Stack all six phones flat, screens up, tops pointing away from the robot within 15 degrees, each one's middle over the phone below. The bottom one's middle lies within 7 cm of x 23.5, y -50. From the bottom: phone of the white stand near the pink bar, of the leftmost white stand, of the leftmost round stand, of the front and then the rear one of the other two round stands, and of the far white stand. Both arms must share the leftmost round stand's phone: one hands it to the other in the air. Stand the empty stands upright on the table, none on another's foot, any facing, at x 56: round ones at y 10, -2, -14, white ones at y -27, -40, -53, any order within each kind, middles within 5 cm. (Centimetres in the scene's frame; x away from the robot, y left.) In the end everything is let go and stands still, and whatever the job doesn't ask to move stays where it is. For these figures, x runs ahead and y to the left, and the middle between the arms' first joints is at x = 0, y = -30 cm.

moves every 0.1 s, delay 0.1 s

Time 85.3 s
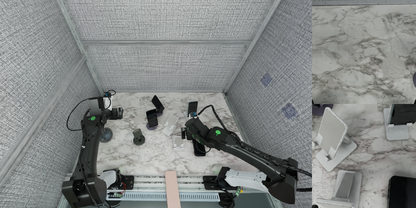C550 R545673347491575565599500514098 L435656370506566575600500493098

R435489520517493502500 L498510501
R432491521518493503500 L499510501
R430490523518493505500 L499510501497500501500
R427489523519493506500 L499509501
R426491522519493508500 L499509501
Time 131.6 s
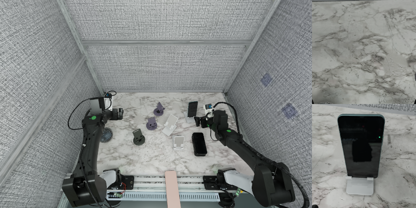C550 R574685378481555581597500523098 L434659370505568573600500493098

R484496543509503502500
R485487546512504502500
R486484546513504503500
R490483535511503503500
R493484529510503503500
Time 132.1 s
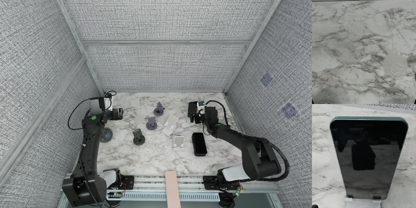C550 R570690390482554583598499521098 L434659370505568573600500493098

R493484527509503502500
R493487527508502502500
R493490524507501502500
R494490521507501502500
R494489519507501502500
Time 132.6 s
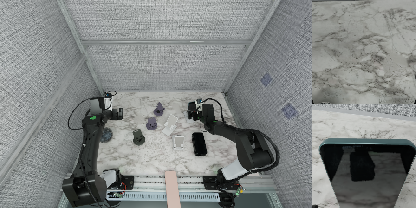C550 R569692396483552584598499520098 L434659370505568573600500493098

R494488519507501502500
R494488519507501502500
R494488519506501502500
R494488516506501502500
R495487513506501502500
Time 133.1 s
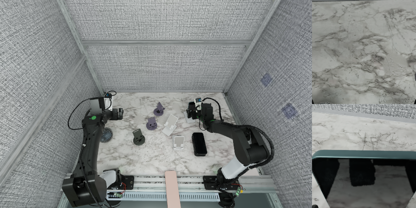C550 R568692399483551584598499520098 L434659370505568573600500493098

R496487511506501502500
R496488510505501502500
R496488510505501502500
R496488510505501502500
R496488509505501502500
R496489509505501502500
R496489509505501502500
R496489509505501502500
R496489509505501502500
R496489509505501502500
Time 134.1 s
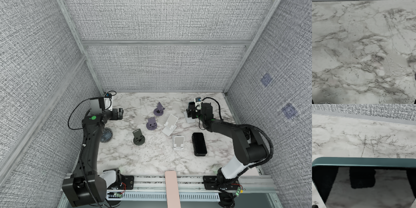C550 R568692399483550585598499520098 L434659370505568573600500493098

R496490508504501501500
R497492506503501501500
R499495503
R501498501
hold
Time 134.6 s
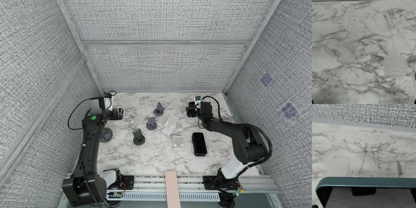C550 R567689401483547587598500519098 L434659370505568573600500493098

hold
R500500501501500500460
R500500500501500500460
R500500500500500500460
R501500500500500500460
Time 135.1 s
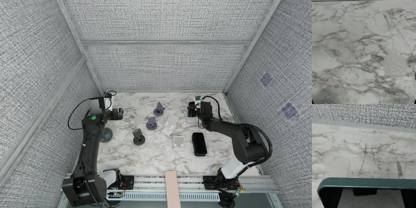C550 R567689402483547587598500519072 L434659370505568573600500493098

R501501500500500500460
R501501500500500500460
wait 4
R499481502503499500490
R498463504506498500490
R499448501504499500490
R500435497502502501490
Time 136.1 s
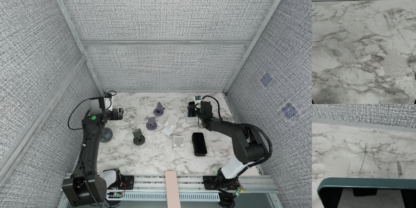C550 R567687402483548586598500519072 L434659370505568573600500493098

R502444482494503500490
R504465468486504499490
R505492455476504497490
R507512448469504496490
R508517445467504495490
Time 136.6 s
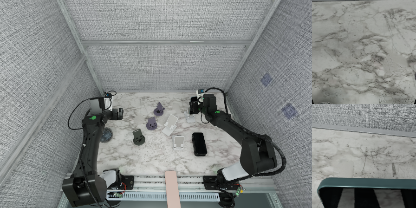C550 R567675393487563576599502516072 L434659370505568573600500493098

R510515443467505495490
R507512457476503497490
R505512472484502498490
R503508483491501499490
R501502489495500500490
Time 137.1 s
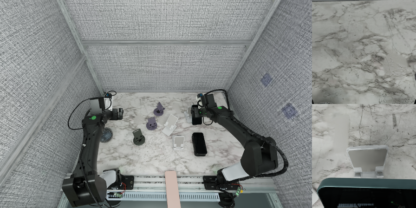C550 R569681383491580559599502512072 L434659370505568573600500493098

R501499493
R500498494
R500497495
R500497495
R500497495
R500497495
R500497495
R500497495
R500497495
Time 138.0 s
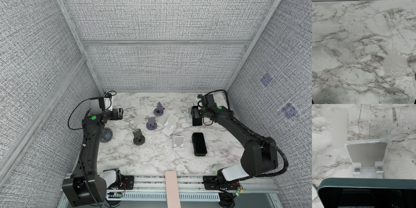C550 R569682382491581558599502512072 L434659370505568573600500493098

R500496496
R500495498
R500495499
R499494500
R499495500
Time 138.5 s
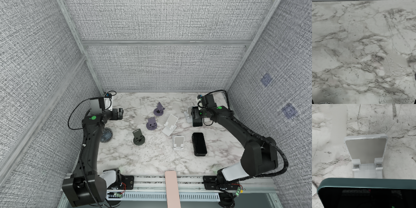C550 R569682381492582556599502512072 L434659370505568573600500493098

R498500484492500500490
R497505469483500500490
R498511457475501499490
R500518449470502498490
R504525444467503497490
R506529440464503496490
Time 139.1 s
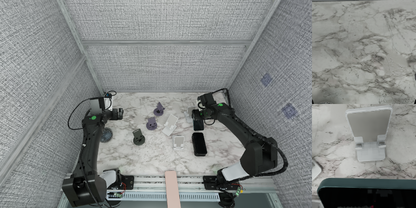C550 R569683371493592538600504509072 L434659370505568573600500493098

R507527438464503495490
R506524437464503495490
R507526432462503495490
R509528426459503494490
R508535433463503495490
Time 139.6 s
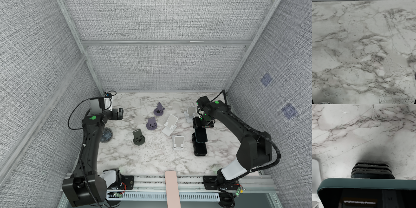C550 R571691353498600501600502503072 L434659370505568573600500493098

R507541441468503496490
R506542453475502497490
R506539464482501497490
R505530475488499497490
R505524479491498497490
